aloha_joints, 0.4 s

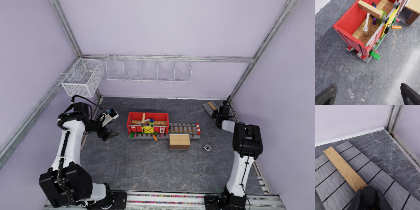R joints -8 129 78 18 11 7, 578 -422 42, 79 -32 -53, -37 -93 1, 22. L joints 19 85 79 -71 39 70, 314 299 218, 37 -53 -76, -82 -57 0, 89. Camera -51 50 859, 64 1 -77, 3 -100 1
[0.335, 1.490, 1.382, -1.234, 0.674, 1.216, 0.97, -0.138, 2.253, 1.368, 0.321, 0.195, 0.121, 0.24]

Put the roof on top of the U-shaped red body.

[0.335, 1.490, 1.382, -1.234, 0.674, 1.216, 0.98, -0.137, 2.178, 1.393, 0.227, 0.198, 0.119, 0.00]
